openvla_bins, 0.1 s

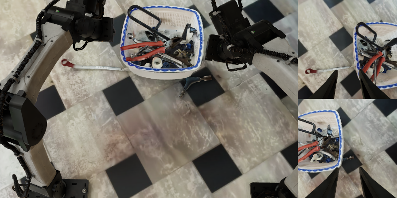R 206 -140 788, -2 -8 100, 99 15 3, 48. L -137 -215 840, 23 -15 96, 97 7 -22, 48. Camera 884, -6 -35 -94

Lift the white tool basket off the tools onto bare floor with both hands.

124 126 135 129 127 130 113 135 123 135 128 129 129 111
